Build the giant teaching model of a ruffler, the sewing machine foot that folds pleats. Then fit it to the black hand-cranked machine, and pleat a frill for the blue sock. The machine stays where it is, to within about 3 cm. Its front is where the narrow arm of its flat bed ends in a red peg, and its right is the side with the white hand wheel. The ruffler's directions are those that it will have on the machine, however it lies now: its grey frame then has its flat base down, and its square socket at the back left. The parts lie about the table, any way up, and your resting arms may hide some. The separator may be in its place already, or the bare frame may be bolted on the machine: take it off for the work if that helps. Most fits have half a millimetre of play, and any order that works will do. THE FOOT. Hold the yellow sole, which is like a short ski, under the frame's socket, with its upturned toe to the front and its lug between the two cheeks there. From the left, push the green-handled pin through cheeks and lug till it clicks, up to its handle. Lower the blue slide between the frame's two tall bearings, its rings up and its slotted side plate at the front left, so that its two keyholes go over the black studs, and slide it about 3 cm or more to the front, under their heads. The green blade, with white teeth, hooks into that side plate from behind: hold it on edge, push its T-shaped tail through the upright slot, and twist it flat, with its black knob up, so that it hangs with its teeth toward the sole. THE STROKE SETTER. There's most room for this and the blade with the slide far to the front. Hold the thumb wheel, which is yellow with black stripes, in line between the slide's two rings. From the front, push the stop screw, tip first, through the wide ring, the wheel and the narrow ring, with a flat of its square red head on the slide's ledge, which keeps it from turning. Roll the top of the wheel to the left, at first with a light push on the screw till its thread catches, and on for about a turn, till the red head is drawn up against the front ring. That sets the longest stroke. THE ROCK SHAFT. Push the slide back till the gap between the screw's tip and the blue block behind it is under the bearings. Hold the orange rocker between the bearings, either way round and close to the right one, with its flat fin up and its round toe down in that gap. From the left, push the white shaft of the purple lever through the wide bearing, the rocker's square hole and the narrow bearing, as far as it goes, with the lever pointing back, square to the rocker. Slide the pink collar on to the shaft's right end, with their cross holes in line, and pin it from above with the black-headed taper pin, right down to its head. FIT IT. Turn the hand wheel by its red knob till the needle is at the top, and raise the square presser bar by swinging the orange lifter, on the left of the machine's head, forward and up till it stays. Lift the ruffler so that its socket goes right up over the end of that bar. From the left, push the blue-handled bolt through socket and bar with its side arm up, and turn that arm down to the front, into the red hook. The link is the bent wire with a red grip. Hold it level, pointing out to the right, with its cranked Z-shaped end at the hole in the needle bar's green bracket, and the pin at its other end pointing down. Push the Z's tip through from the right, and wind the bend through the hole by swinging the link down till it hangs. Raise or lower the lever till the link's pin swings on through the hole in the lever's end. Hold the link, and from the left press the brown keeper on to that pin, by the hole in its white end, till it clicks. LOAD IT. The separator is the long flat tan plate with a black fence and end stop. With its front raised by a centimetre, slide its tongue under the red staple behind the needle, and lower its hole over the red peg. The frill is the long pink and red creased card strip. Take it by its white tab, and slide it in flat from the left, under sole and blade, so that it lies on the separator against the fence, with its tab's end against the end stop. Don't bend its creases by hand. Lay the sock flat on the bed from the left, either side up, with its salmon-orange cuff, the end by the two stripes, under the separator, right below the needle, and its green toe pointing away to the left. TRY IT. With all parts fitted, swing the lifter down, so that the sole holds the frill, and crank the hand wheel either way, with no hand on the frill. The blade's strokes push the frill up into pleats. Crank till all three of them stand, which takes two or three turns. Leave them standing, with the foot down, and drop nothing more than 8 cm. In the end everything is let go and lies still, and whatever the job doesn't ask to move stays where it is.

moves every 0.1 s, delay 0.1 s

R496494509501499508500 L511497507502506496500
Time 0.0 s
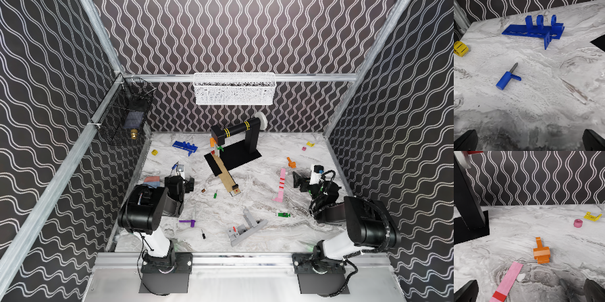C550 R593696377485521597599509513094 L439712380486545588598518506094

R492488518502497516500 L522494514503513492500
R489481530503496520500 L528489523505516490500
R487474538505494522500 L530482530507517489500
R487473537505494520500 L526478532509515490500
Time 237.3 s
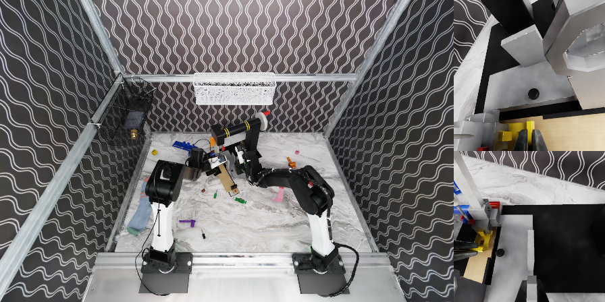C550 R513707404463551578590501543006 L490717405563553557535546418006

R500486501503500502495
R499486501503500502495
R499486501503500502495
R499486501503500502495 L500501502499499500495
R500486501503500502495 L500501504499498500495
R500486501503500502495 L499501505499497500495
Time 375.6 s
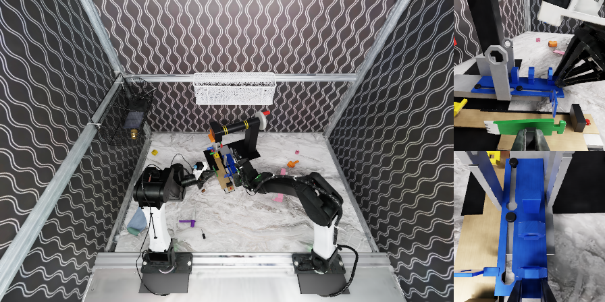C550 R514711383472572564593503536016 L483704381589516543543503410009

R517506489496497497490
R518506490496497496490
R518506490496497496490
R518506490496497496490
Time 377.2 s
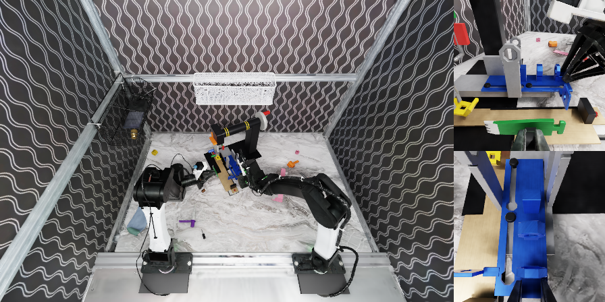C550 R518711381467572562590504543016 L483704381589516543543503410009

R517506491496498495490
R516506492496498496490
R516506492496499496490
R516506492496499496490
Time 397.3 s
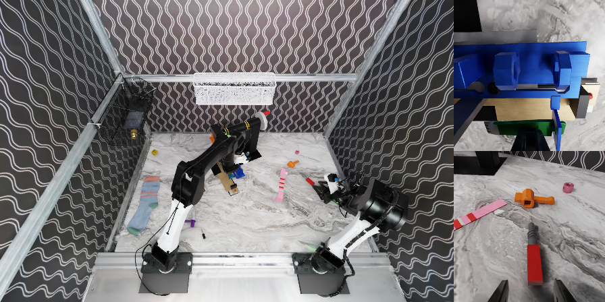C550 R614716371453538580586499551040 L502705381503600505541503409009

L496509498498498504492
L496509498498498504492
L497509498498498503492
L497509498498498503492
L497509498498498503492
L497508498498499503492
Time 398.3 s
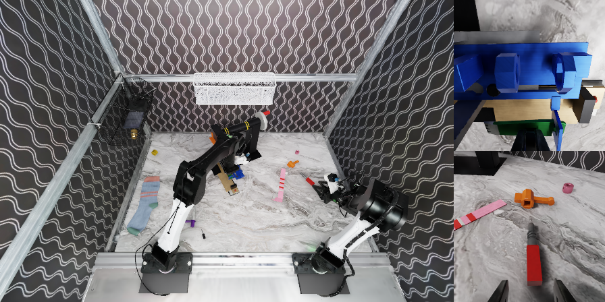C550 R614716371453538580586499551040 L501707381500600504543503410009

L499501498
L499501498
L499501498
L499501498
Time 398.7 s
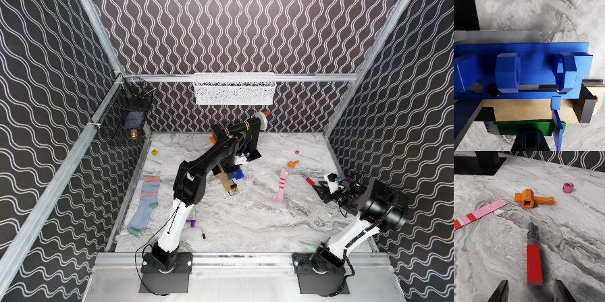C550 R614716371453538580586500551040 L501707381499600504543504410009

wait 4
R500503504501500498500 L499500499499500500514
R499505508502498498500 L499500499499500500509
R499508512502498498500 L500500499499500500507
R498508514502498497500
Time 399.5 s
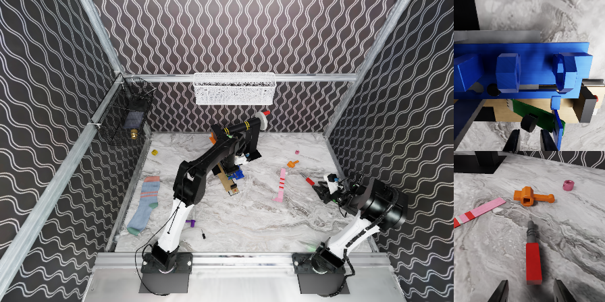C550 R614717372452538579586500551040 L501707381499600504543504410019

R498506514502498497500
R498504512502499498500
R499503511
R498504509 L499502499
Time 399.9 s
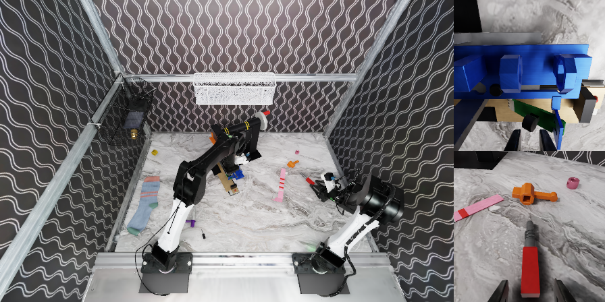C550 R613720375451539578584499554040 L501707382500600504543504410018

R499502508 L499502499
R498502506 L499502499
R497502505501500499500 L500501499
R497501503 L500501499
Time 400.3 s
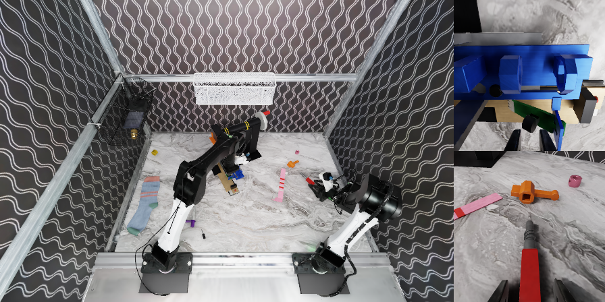C550 R612722376451539578584500554040 L501707382500600504543504410018

R498501502
R500499502
R500499502
R500499502
R500499502
hold
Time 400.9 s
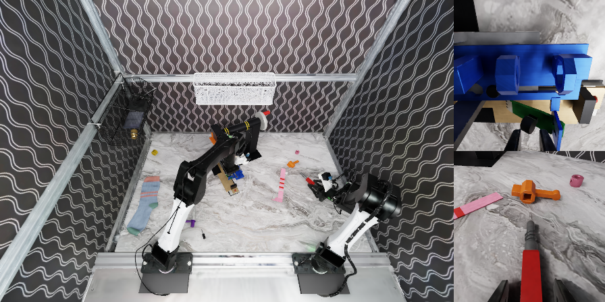C550 R612723377450539578584499554040 L501708381499600503543503410018

hold
hold
hold
hold
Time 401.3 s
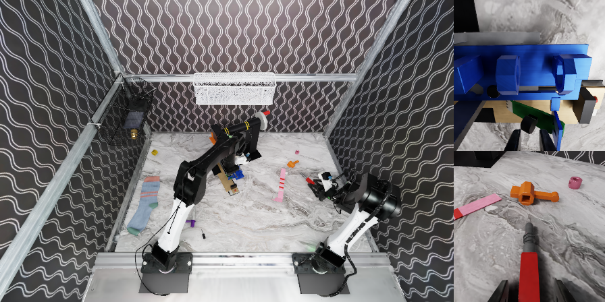C550 R612722377451538578584498554040 L501708381500600503543503410018

hold
R499501499499499501460 L496498500
R499501499499499501460 L493497500501501499500
R499501499500499501482 L483493496502501499500
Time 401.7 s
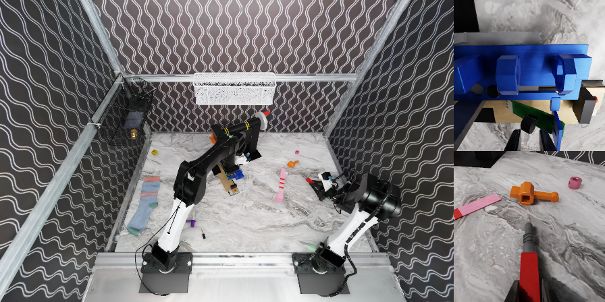C550 R612722377451538578584498554018 L501708381500600503543503410018

R499501499500500500486 L474489492503502499500
R499501499500500500486 L467480486504501498531
R499501499500500500486 L464474480504500498531
L472476483505500498516
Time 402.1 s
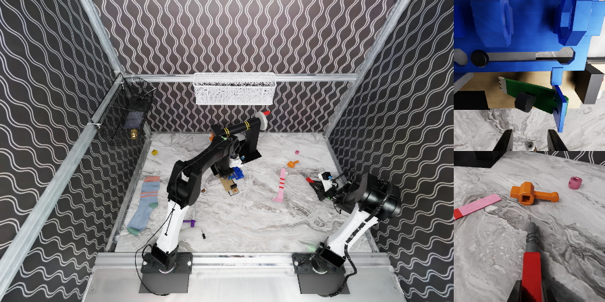C550 R612722377451538578584498554016 L493708377498600501543501410040

L474480489510495498500
L472485493513489498500
L467490501516483499500
L464490512518479499500
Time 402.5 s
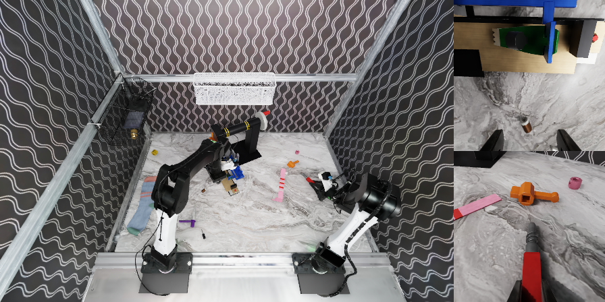C550 R612722377451538578584498554016 L484704370499600504547504412048

L465491523520476499500
L466494526521475499500
L466494527521475499500
L466493527521475499500
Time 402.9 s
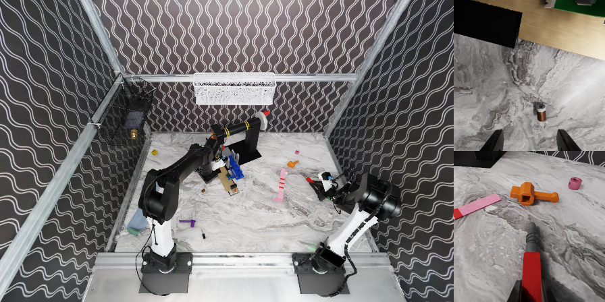C550 R612722377451538578584498554016 L474704372497599516565514425048

L466491530522475499500
L465491530522474500500
L465491529522474500500
L464491529522474500500
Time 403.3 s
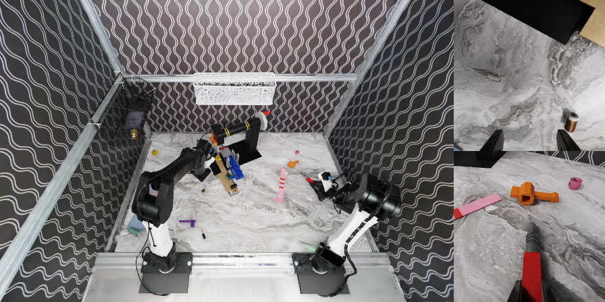C550 R612722377451538578584498554016 L464706378492595528580524445048

L464489528523474500500
L463488529523474500500
L463487528524474500500
L462486529524473501500
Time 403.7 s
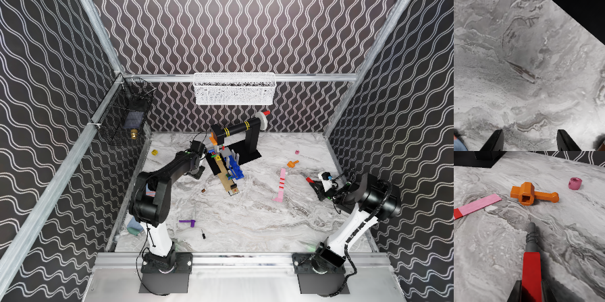C550 R612722377451538578584498554016 L455707383484592537589529465048

L461487527524473501500
L461487527524473501500
L461491526523473501500
L460493525522473501500
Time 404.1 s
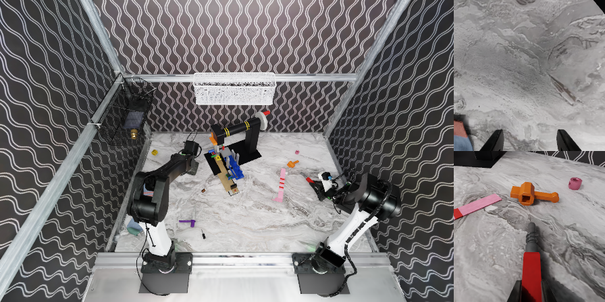C550 R612722377451538578584498554016 L444706390473584548594533495048

L460497524521472502500
L459499522520472502500
L459499520520472502500
L459496521521472502500
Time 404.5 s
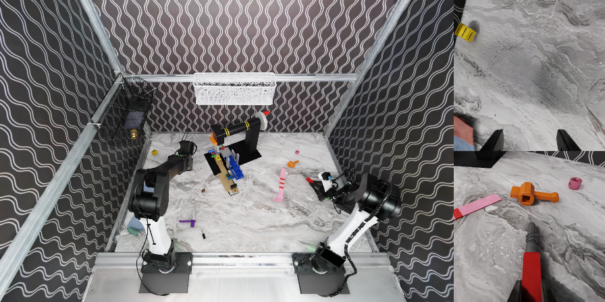C550 R612722377451538578584498554016 L436707396463577551593532518048

L459493522521472502500
L459491523522472502500
L460488524523472503500
L460487523523472503500
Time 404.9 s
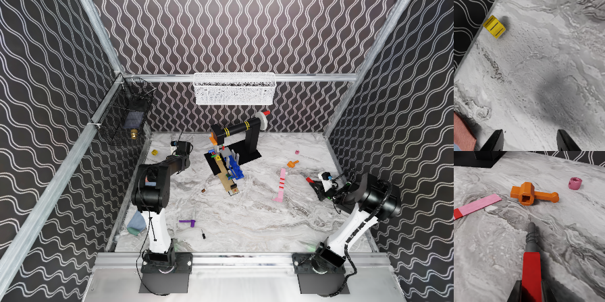C550 R612722377451538578584498554016 L424711401449571549584529546048

L459488522522472503500
L459489521522472503500
L459490519521472504500
L459492517521472504500
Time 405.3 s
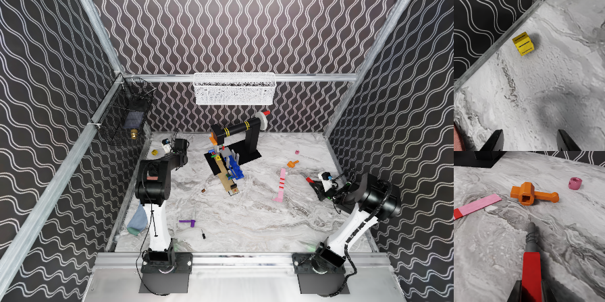C550 R612722377451538578584498554016 L414712407438564545570521568048

L460493516520472504500
L460494515519471504500
L463496517514475505500
L469498516509480505500
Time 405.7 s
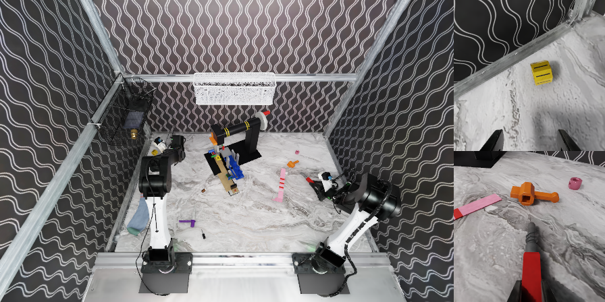C550 R612722377451538578584498554016 L404713414428557538552509585048

L475499512505484505500
L482499504502488504500
L485496502503491504500
L487495502503493505500
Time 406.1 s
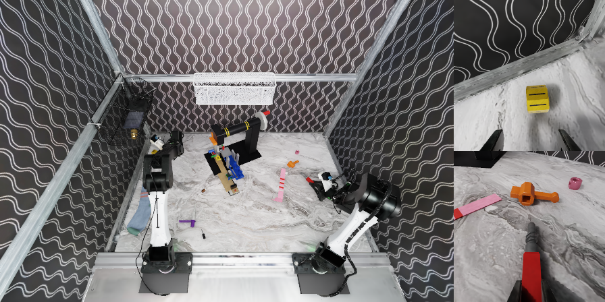C550 R612722377451538578584498554016 L399715421423555533542504591048

L488493505504494505500
L488493506504495505500
L489493505504495505500
L488493504504495505500
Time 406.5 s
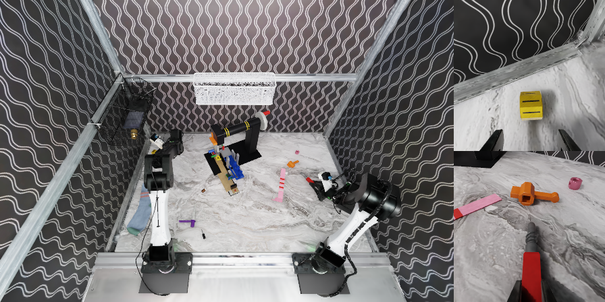C550 R612722377451538578584498554016 L398715423423554533540502592048

L488493505504495505500
L489494504504495505500
L489494501503495505500
L490494499502495505500
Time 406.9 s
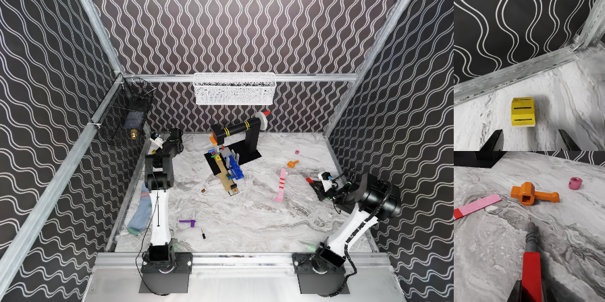C550 R612722377451538578584498554016 L398715426422554533540500592048

L490493497502495505500
L490493497502495505500
L491493496502495505500
L491493496502495504500
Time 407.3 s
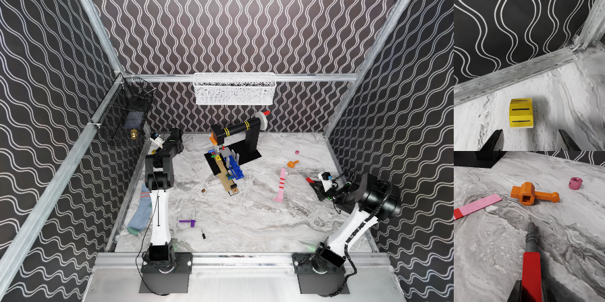C550 R612722377451538578584498554016 L398715426422553533540500592048

L492494497502496504500
L494496499502497503500
L497497500
hold
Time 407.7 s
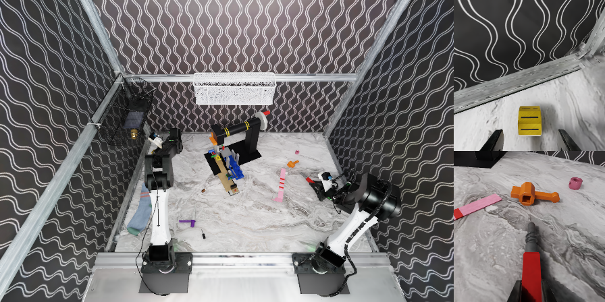C550 R612722377451538578584498554016 L395713425419550531536501593048

L501499502
L501500502
L501500501
L501501501
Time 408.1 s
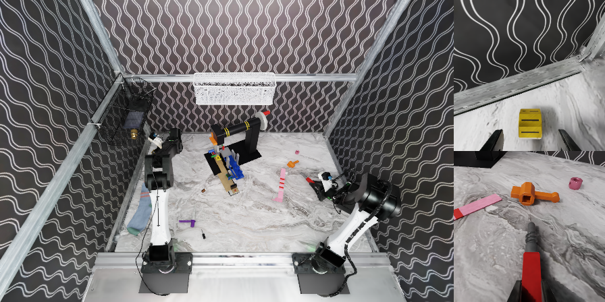C550 R612722377451538578584498554016 L395713425418549530535500594048

hold
L501502500
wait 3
L500504503500502499500
L498507506501503499500
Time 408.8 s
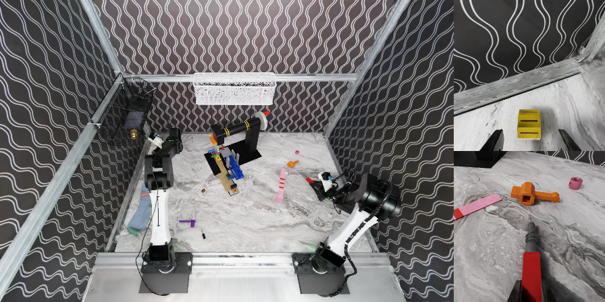C550 R612722377451538578584498554016 L395713426418549531535500594048

L495512506
L493516504
L492518502497502498500
L494515500497502498500
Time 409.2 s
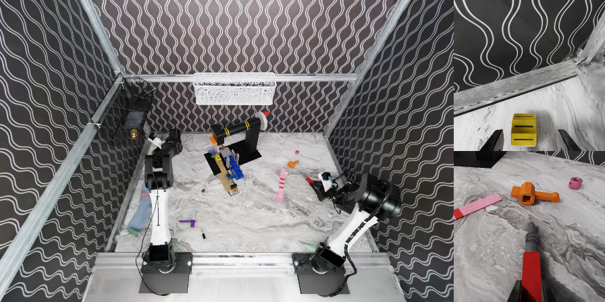C550 R612722377451538578584498554016 L393715427418548532535497593048

L496512501497502498500
L497508503498502498500
L496507504
L496505504
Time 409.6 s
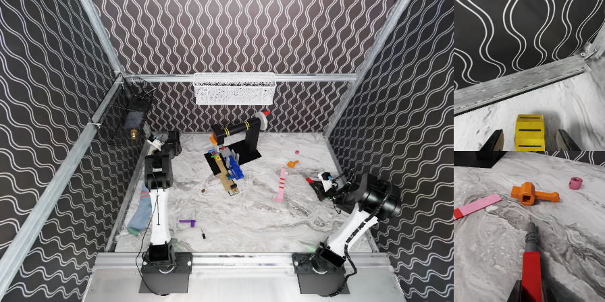C550 R612722377451538578584498554016 L392718426418549531535499594048

L496505503
L496504503
L497502504
L499502503
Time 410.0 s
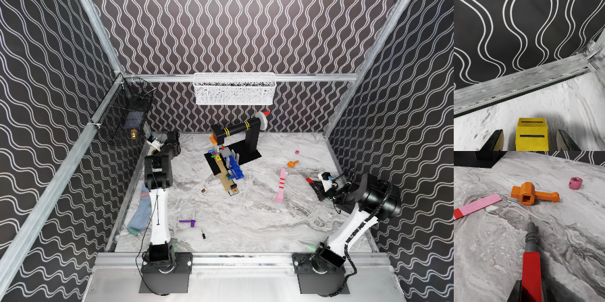C550 R612722377451538578584498554016 L390720427419549531535499594048

L500502503
L500502502
L500502502
L500502502
L500502502
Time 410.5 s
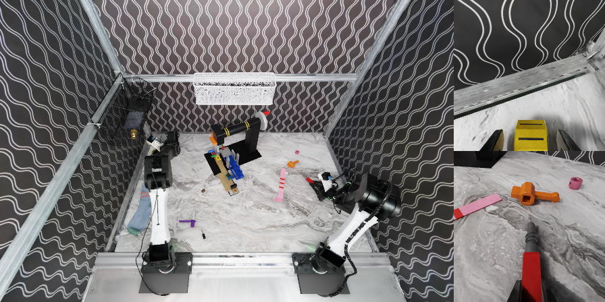C550 R612722377451538578584498554016 L390720427419549531535499594048

hold
hold
hold
hold
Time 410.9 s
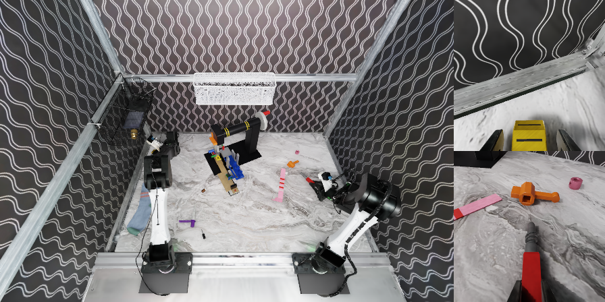C550 R612722377451538578584498554016 L390721427420551532537499593048

hold
L500499500500500501460
L500499500500500501460
L500499500500500500472
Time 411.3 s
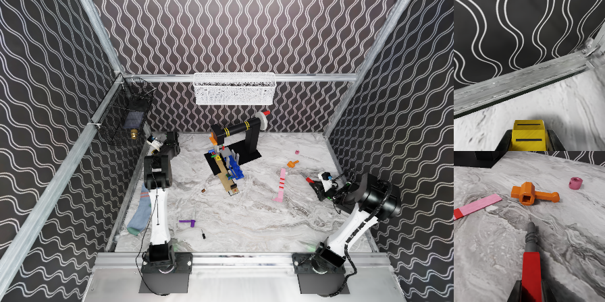C550 R612722377451538578584498554016 L390721427420551532537500593029

L500499500500499500477
L500499500500499500477
L500499500500499500477
hold
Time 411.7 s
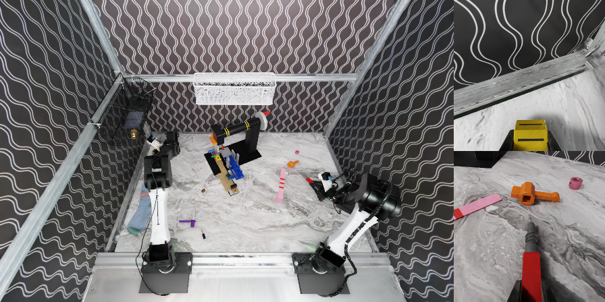C550 R612722377451538578584498554016 L390721428420550532537499593024

hold
hold
hold
R498496497496500503490 L504496493498498499490
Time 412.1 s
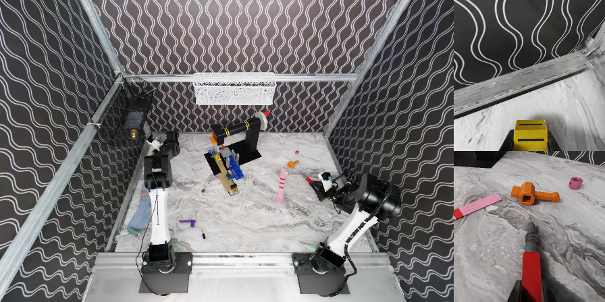C550 R612722377451538578584498554016 L390721427420551532537500593024

R496492494493500505490 L508494487495498497490
R495478497496501503490 L517490476495493491490
R496464504501503500490 L524487466496490486490
R500463508505503498490 L524487468497491487490
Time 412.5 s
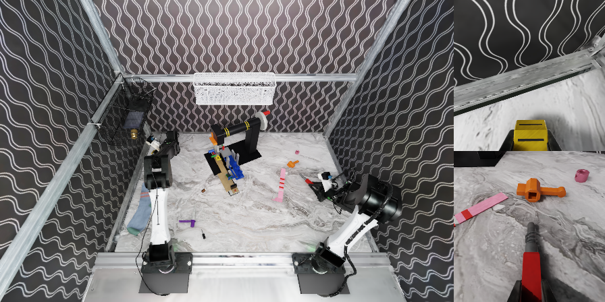C550 R610722375450542576584505553016 L390721426420553529534500594024

R496457514511504496490 L532487468498492485490
R492455516515505495490 L537486469500491484490
R489457516516505494490 L535486472500492485490
R484457516518505494490 L537486471500491484490
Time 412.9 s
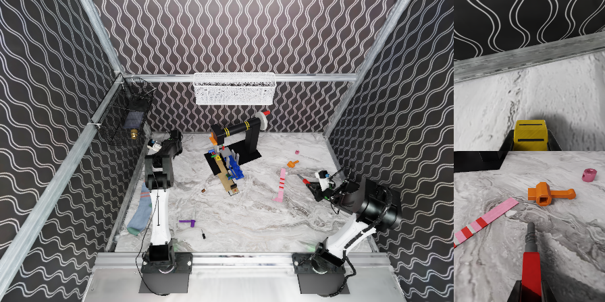C550 R603718372452546575587510549016 L399721416426564518523500597024

R481458516518506494490 L538486471501490484490
R479461514518505496490 L536485472501490484490
R476461514518505496490 L538485471501490483490
R477459516519506497490 L540485470501490482490
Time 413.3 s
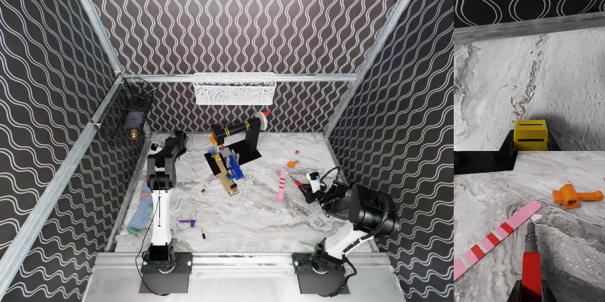C550 R592717369455548576588510546016 L408721410433574511514497599024

R478458516519506497490 L537485471501491483490
R477456517520507498490 L539487468500490483490
R475455518520508498490 L540491465499490482490
R476456518520508499490 L537493466498491483490
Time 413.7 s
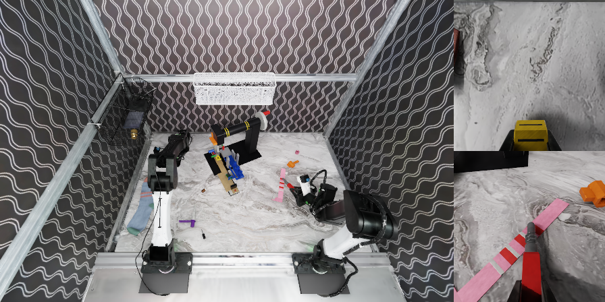C550 R581718365458550576589509544016 L418719404444582508504493600024

R475455518520508500490 L539493464497491483490
R474454519521509501490 L540492464498490482490
R474453520521508502490 L538491465498491483490
R471451520521508504490 L539492464497490482490
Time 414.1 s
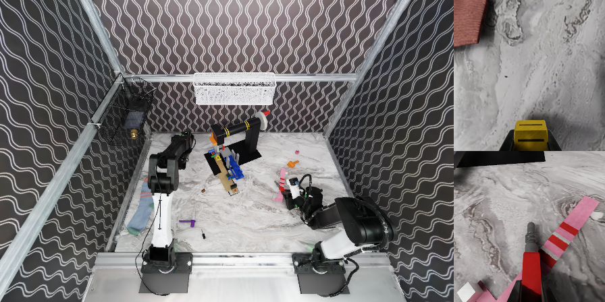C550 R569719362462553576590505542016 L428720397456590503494493600024

R469450520521508506490 L540492464497490482490
R467450519521507507490 L538493465497491483490
R465450518521507508490 L530492467496494487490
R463450518520507509490 L522490471496497491490
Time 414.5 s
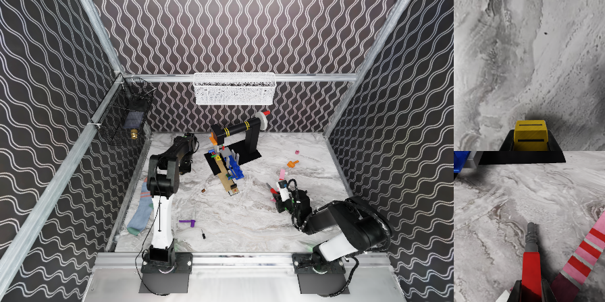C550 R558718359464553577591501542016 L438720390469595500485495599024

R461450518520507510490 L514489474496499495490
R458450520519507512490 L510490477496500496490
R456452520518507513490 L508490481496500497490
R455455518516507513490 L507491484497500497490
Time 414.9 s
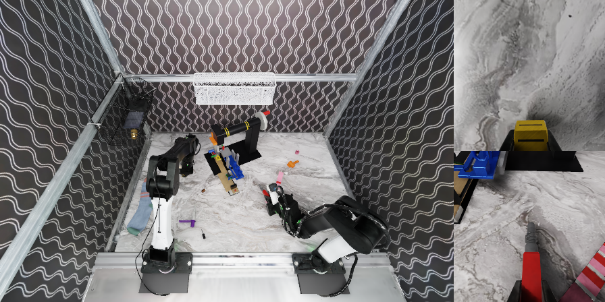C550 R549717356466551579591497542016 L441719387472596499483496598024

R455456515515503514490 L506491484497500498490
R458456514514500515490 L505491484496500498490
R463458513513498515490 L505491485497501498490
R467459514512498515490 L505491487497501498490
